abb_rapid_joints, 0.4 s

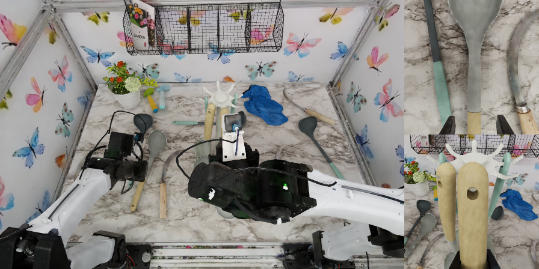R joints 80 87 95 -65 64 53, 195 -17 364, 92 11 -36, 12 -99 0, 20. L joints -11 67 39 -34 1 2, 268 259 88, 45 -9 -89, -22 -98 -2, 35. Camera -106 31 835, 56 1 -83, 0 -100 -2
T_ROB_R: MoveAbsJ [80.2,86.7,95.4,-64.7,63.9,52.7], vmax, fine, tool0;
T_ROB_R: g_MoveTo 20.3;
T_ROB_L: MoveAbsJ [-10.6,66.7,38.6,-33.8,0.9,2.4], vmax, fine, tool0;
T_ROB_L: g_MoveTo 35.1;

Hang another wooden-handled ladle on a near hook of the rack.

T_ROB_R: MoveAbsJ [79.2,87.3,95.3,-64.0,63.8,52.4], vmax, fine, tool0;
T_ROB_R: g_MoveTo 0.0;
T_ROB_L: g_MoveTo 36.2;
